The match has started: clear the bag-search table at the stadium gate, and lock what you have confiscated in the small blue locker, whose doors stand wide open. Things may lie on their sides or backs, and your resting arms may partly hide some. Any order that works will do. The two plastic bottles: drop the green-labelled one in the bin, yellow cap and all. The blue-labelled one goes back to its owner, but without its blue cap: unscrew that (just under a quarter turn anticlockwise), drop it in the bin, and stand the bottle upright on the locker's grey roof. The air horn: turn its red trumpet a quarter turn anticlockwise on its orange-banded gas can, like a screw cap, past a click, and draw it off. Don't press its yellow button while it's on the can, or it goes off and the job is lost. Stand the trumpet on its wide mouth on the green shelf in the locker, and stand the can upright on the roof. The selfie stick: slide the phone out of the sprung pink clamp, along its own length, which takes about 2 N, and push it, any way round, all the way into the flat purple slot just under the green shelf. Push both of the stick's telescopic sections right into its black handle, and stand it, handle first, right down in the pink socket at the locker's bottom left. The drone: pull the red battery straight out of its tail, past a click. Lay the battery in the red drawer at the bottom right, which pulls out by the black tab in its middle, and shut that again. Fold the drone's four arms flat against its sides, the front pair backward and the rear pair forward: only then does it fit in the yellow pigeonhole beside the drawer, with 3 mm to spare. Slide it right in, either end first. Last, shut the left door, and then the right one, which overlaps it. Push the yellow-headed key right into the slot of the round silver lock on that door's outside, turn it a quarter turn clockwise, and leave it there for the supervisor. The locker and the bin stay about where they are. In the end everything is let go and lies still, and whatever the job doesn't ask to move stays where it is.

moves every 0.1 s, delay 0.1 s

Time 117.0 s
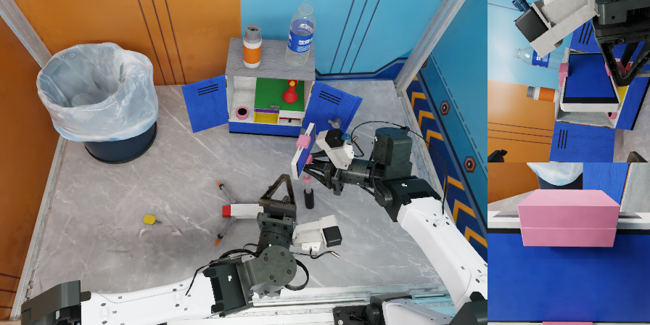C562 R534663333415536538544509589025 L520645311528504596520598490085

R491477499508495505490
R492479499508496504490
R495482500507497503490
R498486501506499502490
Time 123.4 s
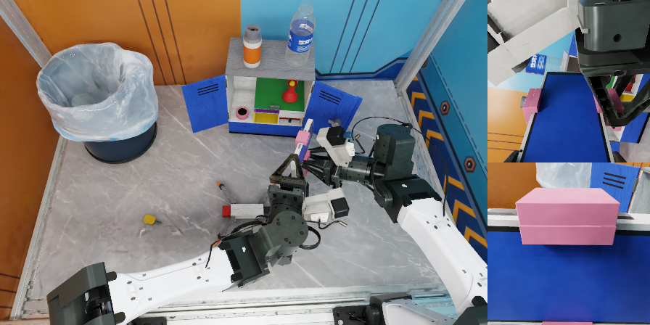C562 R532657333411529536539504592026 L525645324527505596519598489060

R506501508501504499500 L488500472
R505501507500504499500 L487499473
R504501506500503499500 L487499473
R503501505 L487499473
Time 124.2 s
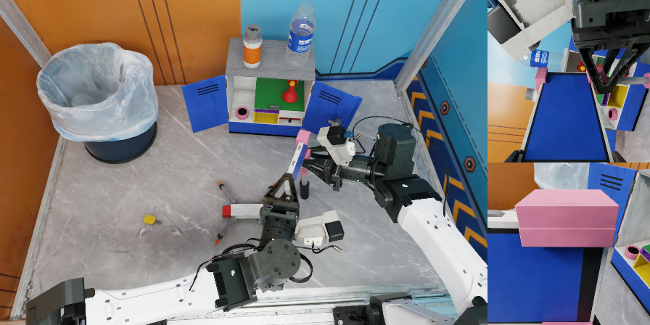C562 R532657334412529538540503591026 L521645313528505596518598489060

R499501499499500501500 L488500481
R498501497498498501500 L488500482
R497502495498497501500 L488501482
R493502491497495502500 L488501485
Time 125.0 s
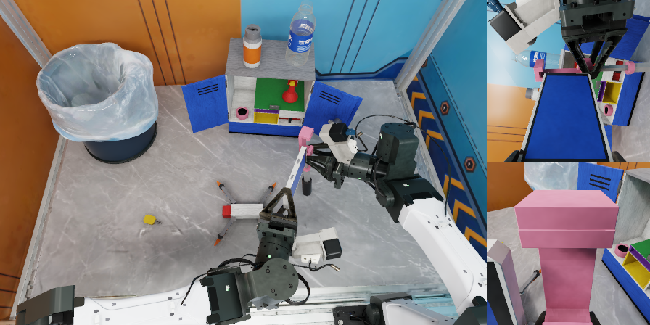C562 R534656336414529542544501590026 L520646307530506595516598488060

R491503488497493502500 L488496496500498496500
R491503488497493502500 L491495497500499496500
R491503489497494502500 L495495498500499497500
R493503490497495502500 L498498500
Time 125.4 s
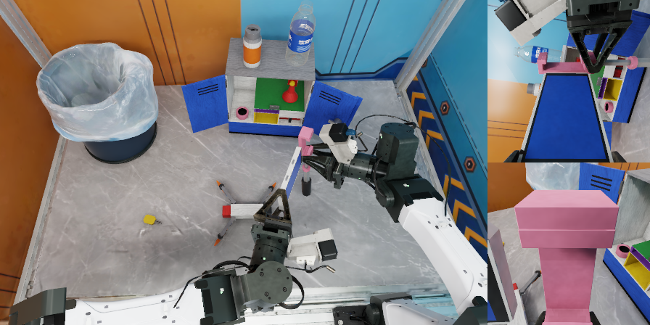C562 R533656335413529541543501590026 L517645306529506596518598489060

R495504492497496501500
R497504494497497501500
R498504496
R499504498
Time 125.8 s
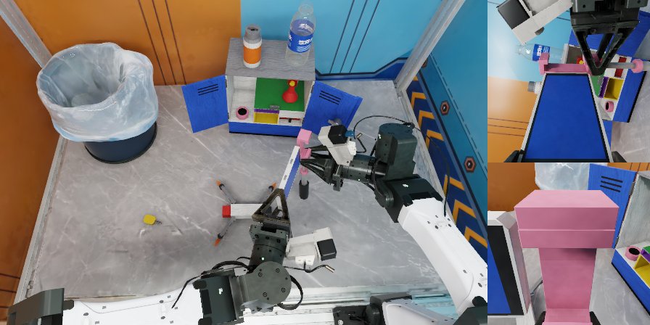C562 R532656333411528537540504592026 L517645306528505596519598489060

R500503500
R500503500
R500503500
R500503501
R501503501
R501503501
R501503501
R501503501
R501503501
R501502500
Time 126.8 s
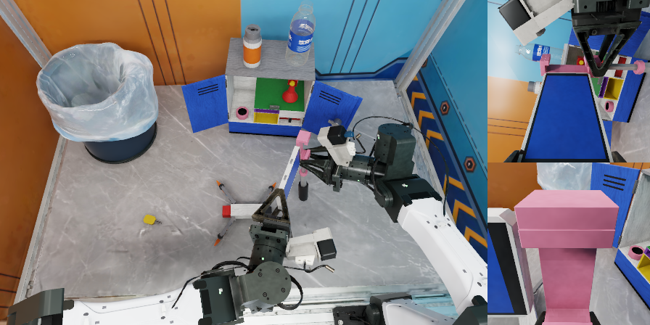C562 R532657333411528536539505592026 L517645306528505596519598489060

R500500500
hold
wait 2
R504499514502508501490 L492510499498499494490
R507500527504514502490 L484518498496498488490
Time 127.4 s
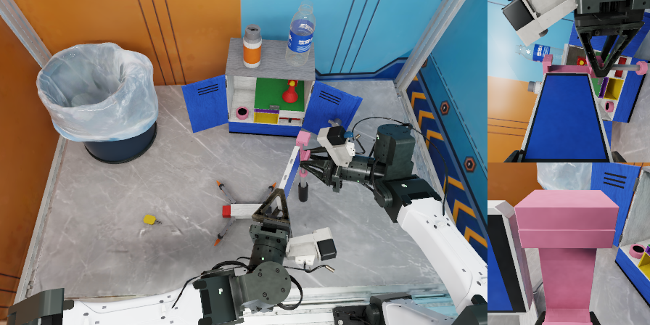C562 R532657333411528536539505592026 L517645306528505596520597489060

R510500538506520503490 L478526505494496481490
R511498545507523504490 L477524512494494474490
R512494547508525505490 L480519519494493469490
R513490549510526506490 L481519524494493467490
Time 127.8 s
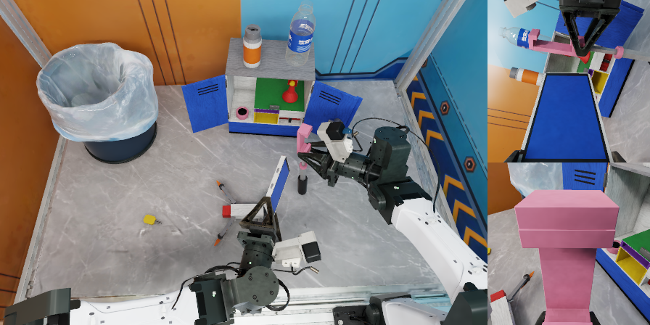C562 R534661341418527550553504585026 L511656306526507596532594485060

R514488549511526506490 L488520527494494466490
R515487549511527507490 L494525528493495467490
R516487549511527507490 L501528530493496469490
R516487548512527507490 L504528531493497469490
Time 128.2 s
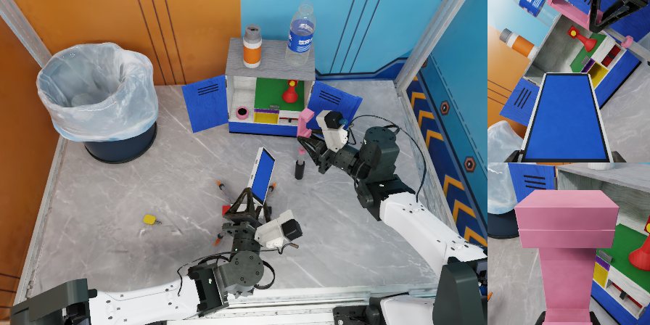C562 R535663354430522568570503571026 L505663315518505598559579485060

R516495543512525507490 L507525532493497469490
R515501537513523506490 L510523533493496469490
R513498526512517505490 L514519534494496469490
R511494516511512505490 L519514535494496467490
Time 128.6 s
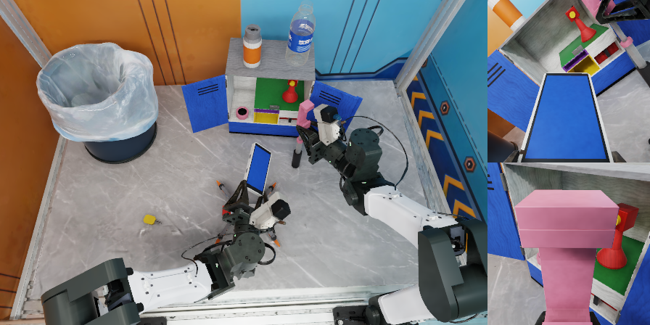C562 R537670364444518581582502557026 L505674325514508599578560484060

R509493509509509504490 L519511536495496467490
R507496507507507503490 L518511537495496467490
R505507506505505502490 L518513537494496468490
R505518505504504502490 L517514538494496469490
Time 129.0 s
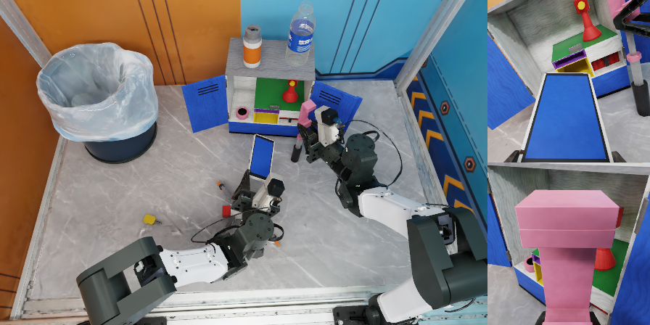C562 R538671366448512584585501553025 L508680336511510599593534486060

R504528504503504502490 L517513539494496470490
R505533504503504502490 L515514540493496473490
R504532503503504502490 L513511539495497482490
R504530503503504502490 L510508537496499490490
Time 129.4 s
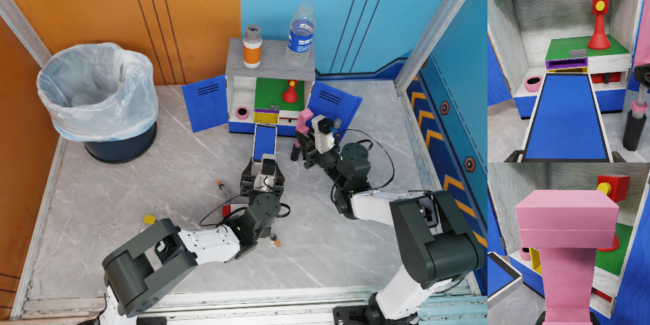C562 R538682367448512584585501552025 L512683349509511599599505491060

R504528503503504502490 L507507524497500496490
R504525503503504502490 L506506513
R504518503503504502490 L505506505498501501490
R504512502502504501490 L505506504498501502490
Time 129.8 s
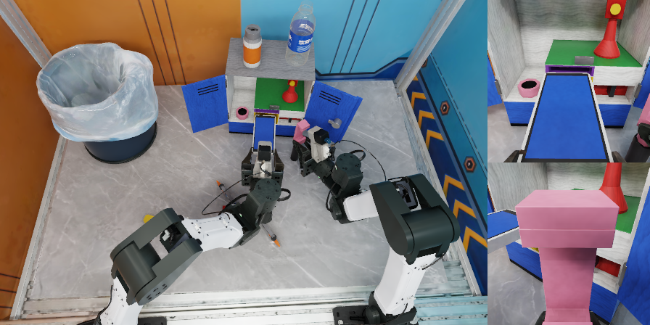C562 R538693367448512585585501552025 L512683356508511599600497493060

R504509502501504501490 L505505504
R505511501499504501490 L505505504
R505514501498504501490 L504504503
R505515501497504500490 L502504502
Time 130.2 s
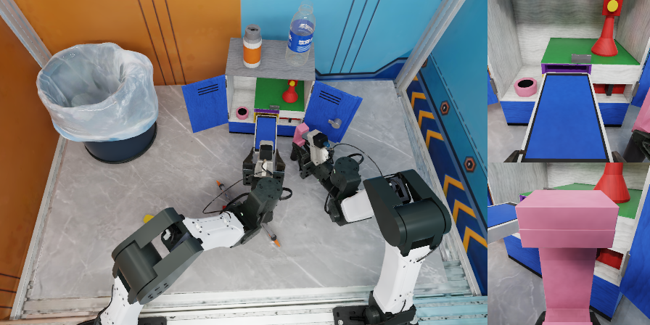C562 R538696367448511585585501552025 L513684356508512599600497492060

R505513501497504500490 L501502501
R505514500496504500490
R505517500495504500490
R505520500495504500490
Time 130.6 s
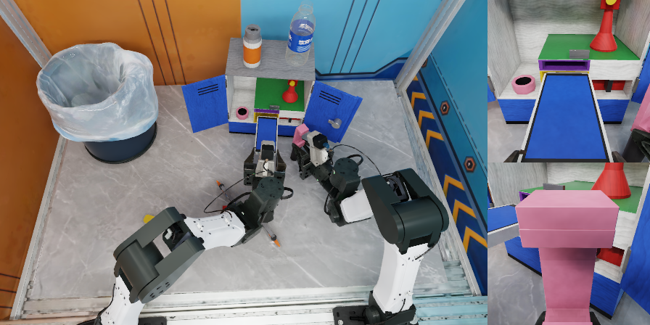C562 R538696367448510585585501552025 L514685356509514599600498491060

R505521500494504500490
R505521499494504500490
R505521499493504499490
R505521499493504499490
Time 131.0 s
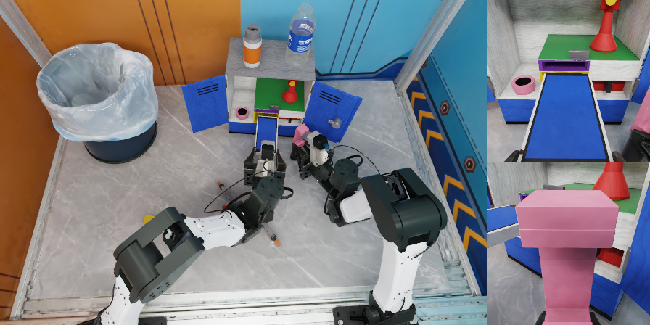C562 R538696367448509585585501552025 L514685356509513599600498491060

R505521499493504499490
R505521499493504499490
R505521500493504499490
R504521499493503499490
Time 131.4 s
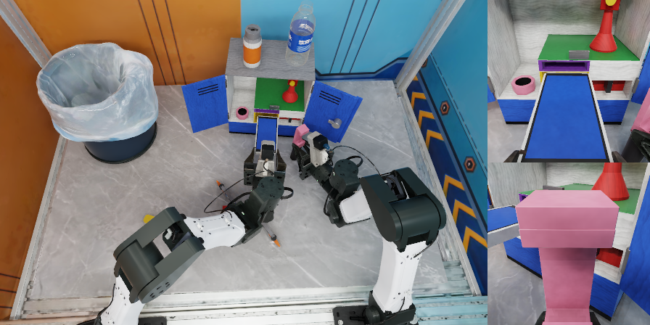C562 R538696367448508585586501552025 L514685356509513599600498491060

R504521499492503499490
R504521499492503499490
R504521499492503498490
R504521499492502498490
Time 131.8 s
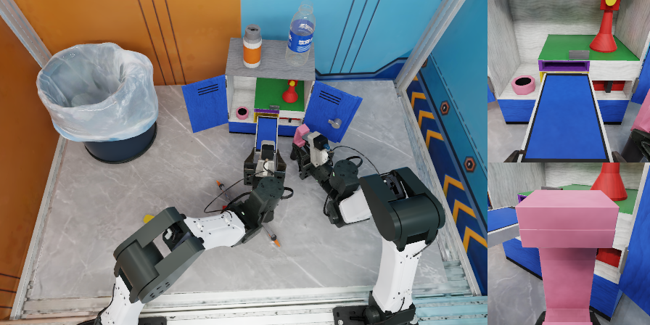C562 R538696367449508586586501551025 L514685356509513599600498491060

R504521499492502498490 L499498502
R504521499492502498490 L499497505
R504521499492502498490 L499496507
R504520499492502498490 L499496508501499501490
R504520499492502498490 L498500506
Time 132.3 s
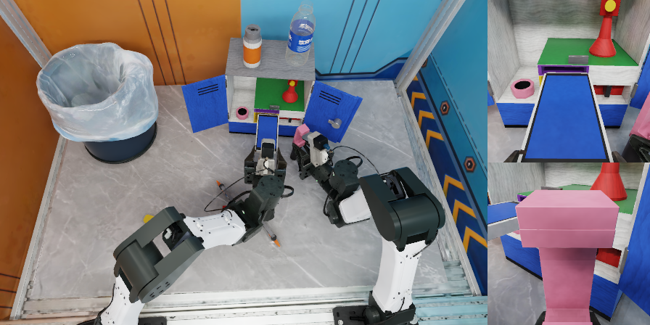C562 R538696367449508586586501551025 L514683357509512599600497492060

R504521499492502498490 L498503504
R504521499492502498490 L498504502
R504520499492502498490 L498503502
R504520499492502498490 L498502501
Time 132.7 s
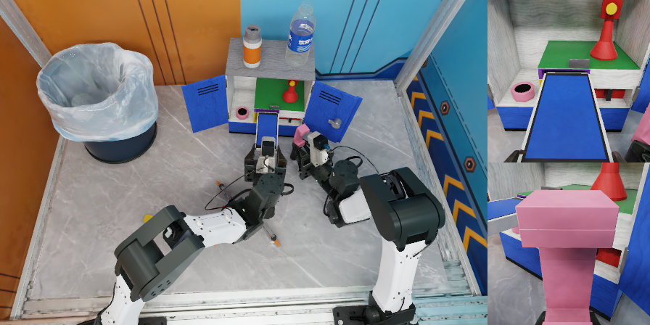C562 R538696367449508586586501551025 L514683358508512599600498492060

R504521499492502498490 L498502501
R504520499492502498490 L498502501
R504521499492502498490 L498502501
R504521499492502498490 L499502501
R504520499492502498490
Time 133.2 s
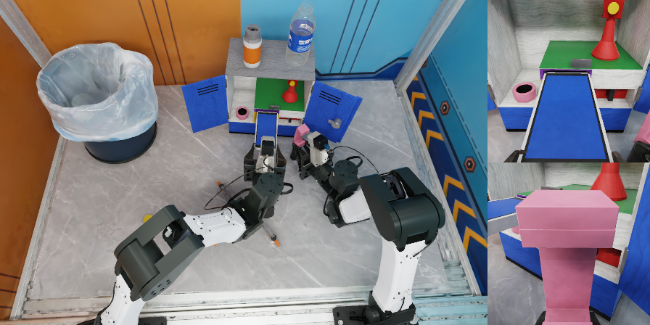C562 R538696367449508586586501551025 L513683359508512599600499492060

R504520499492502498490
R504521499492502498490
R504521499492502498490
R504520499492502498490
R504521499492502498490 L500501501
R504521499492502498490 L501500503
R504521499492502498490 L501501505
R504520499492502498490 L501501506
R504521499492502498490 L500501506
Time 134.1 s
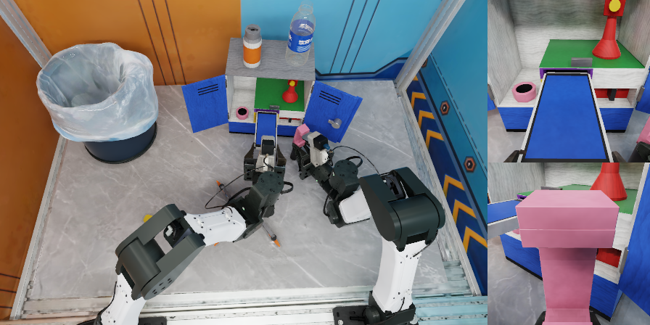C562 R538696367449508586586501551026 L513684360507512599600499493060

R504521499492502498490 L500501506
R504521499492502498490 L501500507
R504521499492502498490 L502499508
R504520499492502498490 L501500509
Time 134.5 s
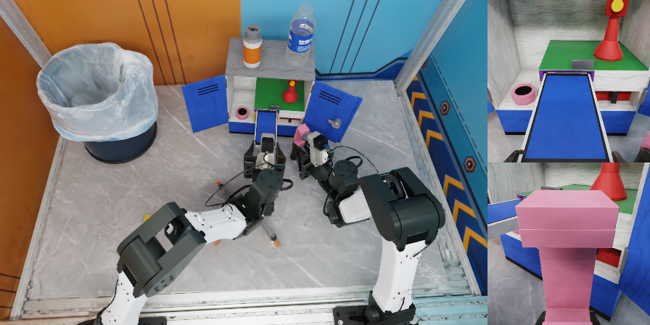C562 R538696367449508586586501551026 L513684362507512599600499493060

R504520499492502498490 L501501508
R504521499492502498490 L502500508
R504521499492502498490 L502500508
R504520499492502498490 L502500508
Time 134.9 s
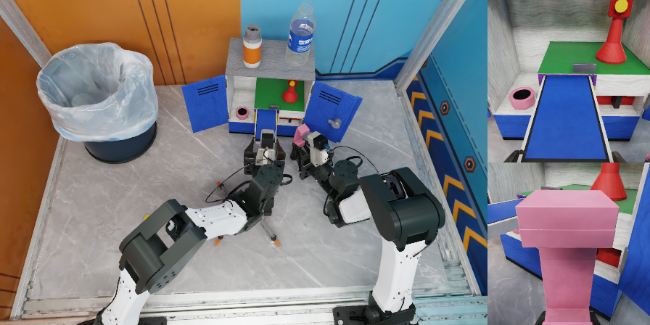C562 R538696367449508586586501551026 L513684364507512599600499493060

R504520499492502498490 L502500508
R504521499492502498490 L502500508
R504521499492502498490 L502500508
R504520499492502498490 L502500508
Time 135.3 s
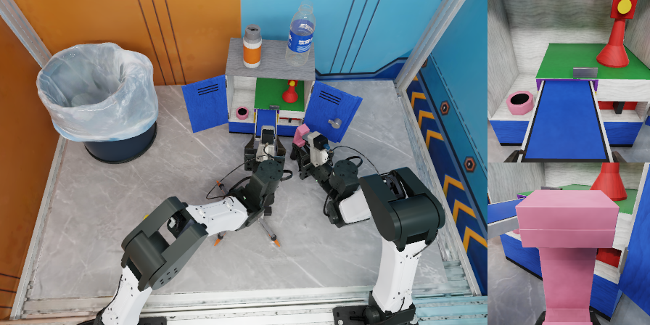C562 R538696367449508586586501551026 L514684367507512599600499493060

R504520499492502498490 L502500508
R504521499492502498490 L502500508
R504521499492502498490 L502500508
R504521499492502498490 L502500508
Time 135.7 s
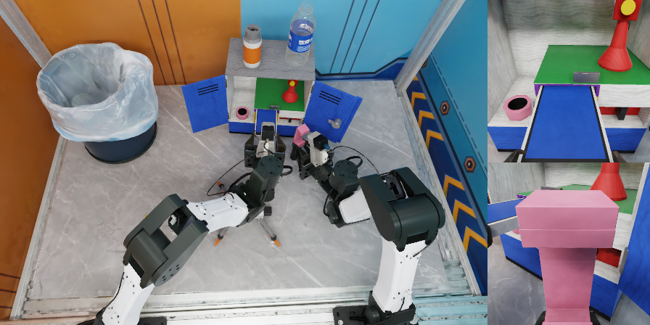C562 R538696367449508586586501551026 L514684370507512599600499493060

R504520499492502498490 L502500508
R504521499492502498490 L501500509
R504521499492502498490 L501500508
R504520499492502498490 L501500508
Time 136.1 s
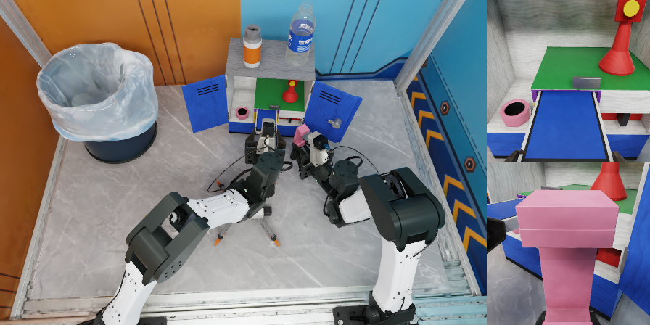C562 R538696367449508586586501551026 L514684372507512599600499493060

R504520499492502498490 L501501509
R504521499492502498490 L501501508
R504521499492502498490 L501501509
R504520499492502498490 L501500508
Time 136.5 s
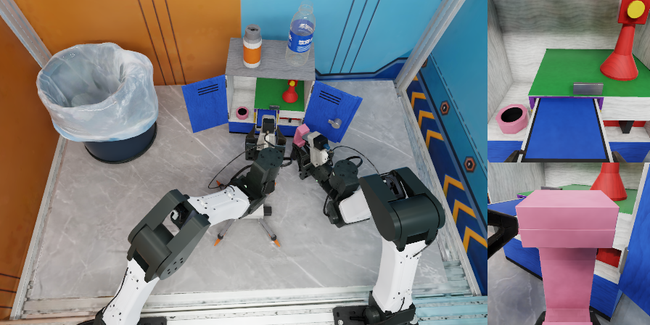C562 R538696367449508586586501551026 L515684375507512599600499493060

R504520499492502498490 L501500508
R504521499492502498490 L501500509
R504520499492502498490 L501501509
R504520499492502498490 L501501509
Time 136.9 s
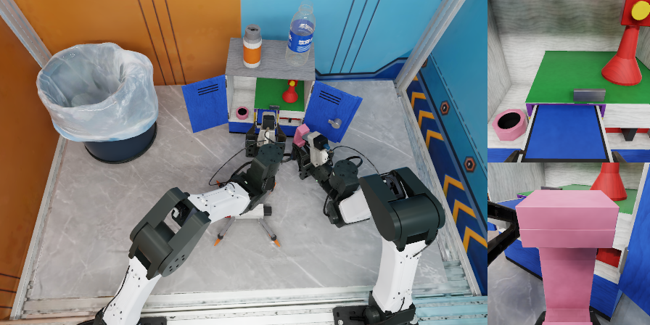C562 R538696367449508586586501551026 L515684378507512599600499493060

R504521499492502498490 L501501508
R504521499492502498490 L501501509
R504520499492502498490 L501500508
R504520499492502498490 L501501508
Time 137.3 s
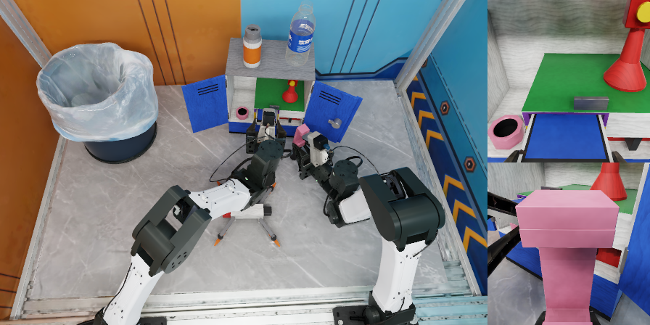C562 R538696367449508586586501551026 L515684380507512599600499493060

R504520499492502498490 L501501509
R504521499492502498490 L501501509
R504520499492502498490 L500501506
R504520499492502498490 L500501502
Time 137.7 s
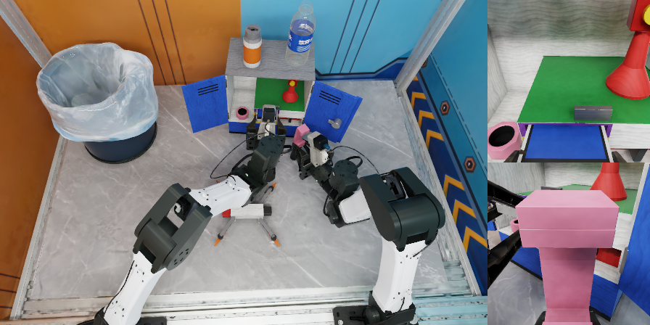C562 R538696367449508586586501551026 L515684383507512599600499493060

R504521499492502498490
R504521499492502498490
R504520499492502498490
R504520499492502498490
R504520499492502498490
R504521499492502498490
R504521499492502498490 L500501501500500500521
R504520499492502498490 L500501501500500500521
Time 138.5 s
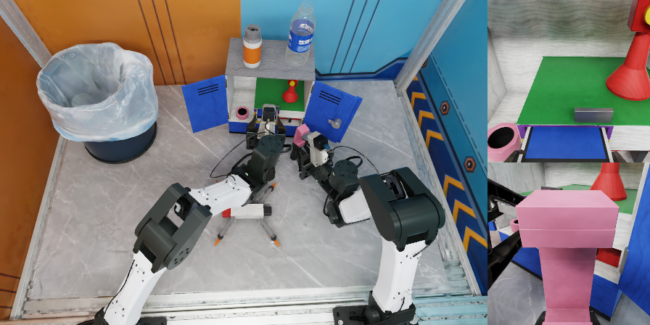C562 R538696367449508586586501551026 L515684383508512599600499492062

R504520499492502498490 L500501500500500500515
R504520499492502498490
R504521499492502498490 L501502499
R504521499492502498490 L501502499
R504521499492502498490 L501502492
R504520499492502498490 L501501487
R504520499492502498490 L500501483
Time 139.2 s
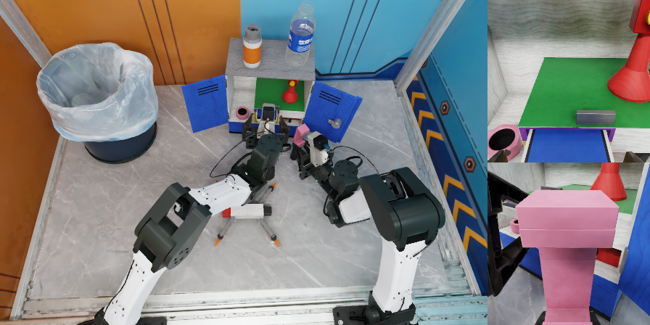C562 R538696367449508586586501551026 L515684384507512599600499493080

R504521499492502498490 L499499484
R504520499492502498490 L499492484
R504520499492502498490 L498484485503499497500
R504521499492502498490 L495482486503498497500
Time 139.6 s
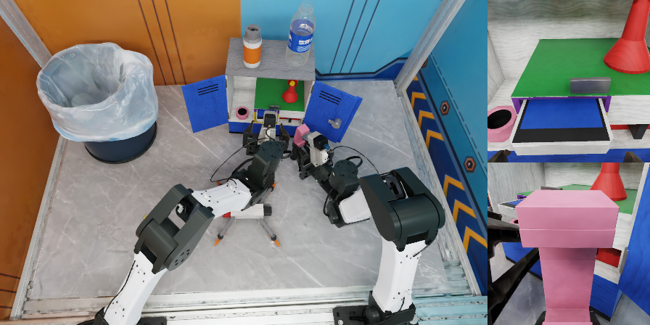C562 R538696367449508586586501551026 L516690380509516598600501491080

R504521499492502498490 L494478486503498496500
R504521499492502498490 L494472486504498495500
R504520499492502498490 L495469487505498495500
R504521499492502498490 L496469490505498494500
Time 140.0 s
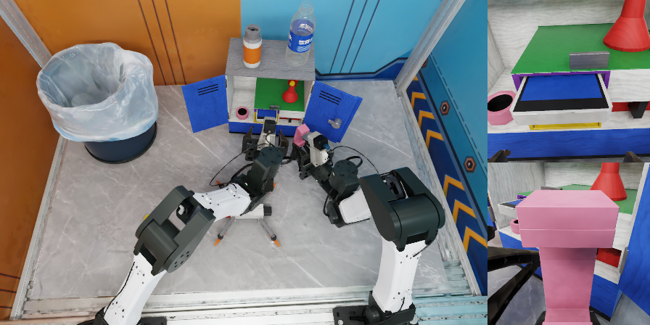C562 R538696367449508586586501551026 L515692377509518598600503491080

R504521499492502498490 L496471493505498495500
R504521499492502498490 L496474494504498495460
R504520499492502498490 L496475494504498495460
R504520499492502498490 L495475494504498496460
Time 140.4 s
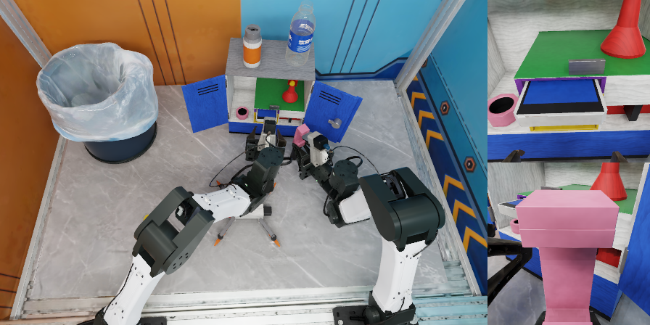C562 R538696367449508586586501551026 L515691377509516598600502491051

R504521499492502498490 L497477495504498496460
R504521499492502498490 L499482497503498496469
R504521499492502498490 L499493499501499498493
R504520499492502498490 L499503500
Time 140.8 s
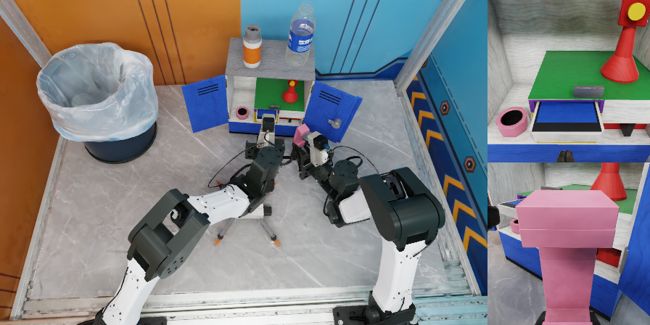C562 R538696367449508586586501551026 L514683375508512599600499493000

R504520499492502498490 L499506500
R504521499492502498490 L499506500
R504521499492502498490 L499505500
R504521499492502498490 L500505500
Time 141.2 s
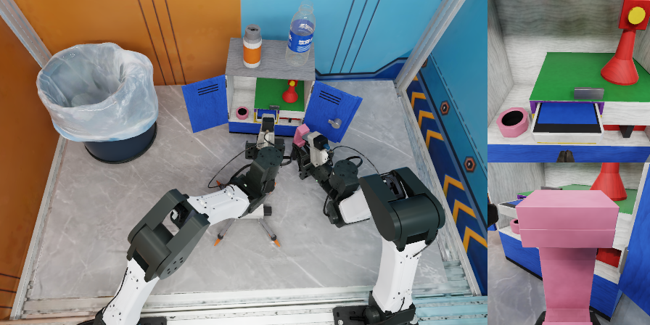C562 R538696367449508586586501551026 L514683375507512599600498493000

R504521499492502498490 L500504500
R504520499492502498490 L500504500
R504521499492502498490 L500504501
R504521499492502498490 L500504500
R504521499492502498490 L500504500
R504521499492502498490 L500503501
R504520499492502498490 L500503500
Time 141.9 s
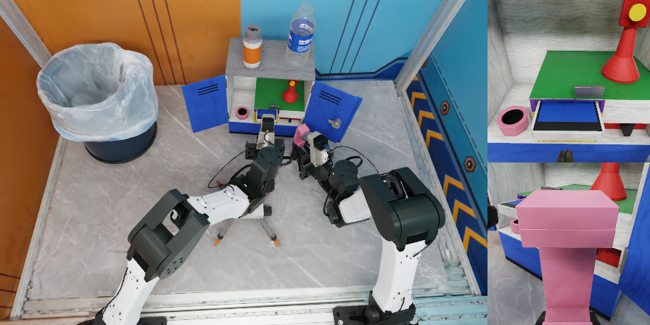C562 R538696367449508586586501551026 L514684375507512599600499493000

R504521499492502498490
R504520499492502498490
R504521499492502498490
R504520499492502498490
R504521499492502498490
R504521499492502498490 L500501503
R504521499492502498490 L499501506
R504520499492502498490 L499501506
R504521499492502498490 L501501507
R504520499492502498490 L502500509
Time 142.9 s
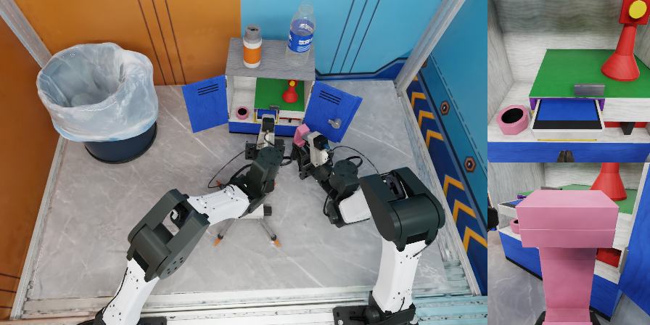C562 R538696367449508586586501551026 L514684375507513599600499493000

R504521499492502498490 L502500510
R504520499492502498490 L503499511
R504520499492502498490 L504500510
R504521499492502498490 L505503508
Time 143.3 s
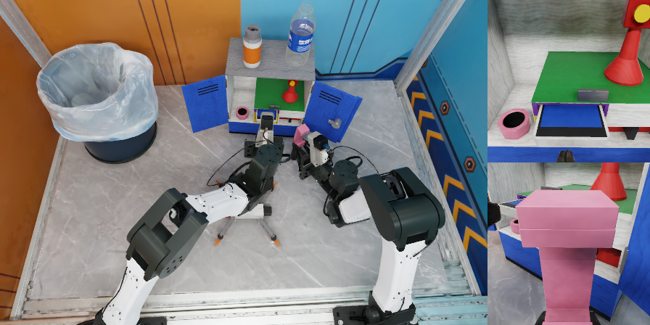C562 R538696367449508586586501551026 L514683377507513599600499493000

R504521499492502498490 L504505506
R504521499492502498490 L504506505
R504520499492502498490 L504505505
R504521499492502498490 L504504505
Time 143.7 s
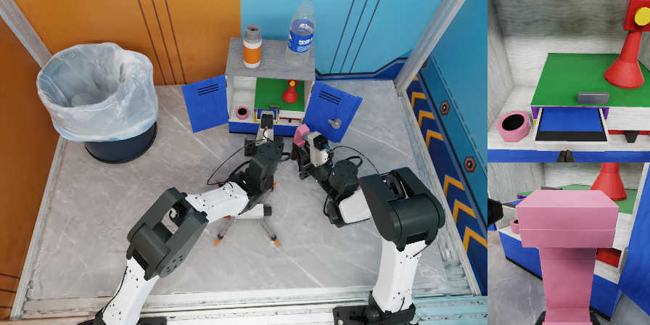C562 R538696367449508586586501551026 L514683377507512599600499493000

R504521499492502498490 L503504505
R504520499492502498490 L501502503
R504521499492502498490
R504521499492502498490 L500498501
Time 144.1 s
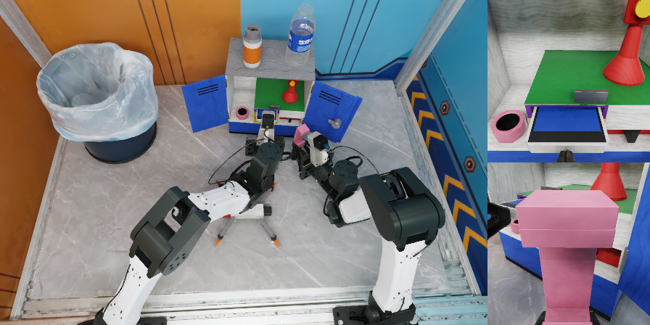C562 R538696367449508586586501551026 L515685378508513599600499492000

R504521499492502498490 L501498500
R504521499492502498490
R504520499492502498490
R504520499492502498490 L500500503
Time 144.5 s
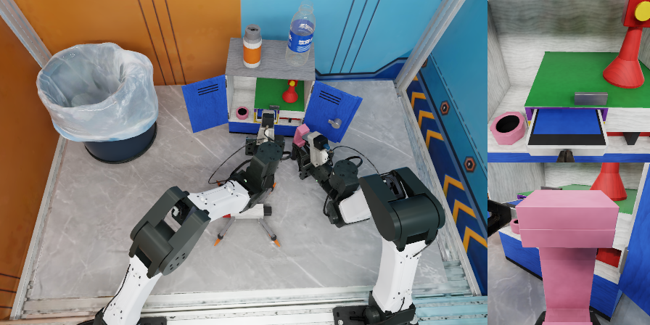C562 R538696367449508586586501551026 L515684379508513599600498492000

R504521499492502498490 L501500506
R504521499492502498490 L501500506
R504521499492502498490 L500502507
R504521499492502498490 L500503507
R504520499492502498490 L499503507
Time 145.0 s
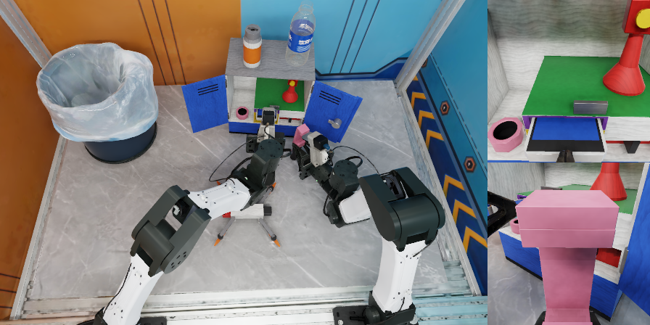C562 R538696367449508586586501551026 L515683380508512599600498493000

R504520499492502498490 L499504507
R504521499492502498490 L499504508
R504521499492502498490 L500504507
R504520499492502498490 L500504507
